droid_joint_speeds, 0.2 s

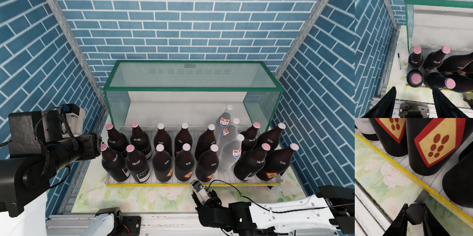R joints 89 72 25 -6 35 35, 106 -31 78, 60 47 -65, 64 -77 3, 23. L joints 6 60 103 -89 0 0, 188 327 394, 70 8 -71, 11 -99 0, 60. Camera -61 61 798, 65 -2 -76, -1 -100 1

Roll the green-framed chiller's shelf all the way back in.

[-0.22, 0.04, 0.02, 0.12, -0.17, -0.18, 1.00, 0.00, 0.00, 0.00, 0.00, 0.00, 0.00, 0.35]
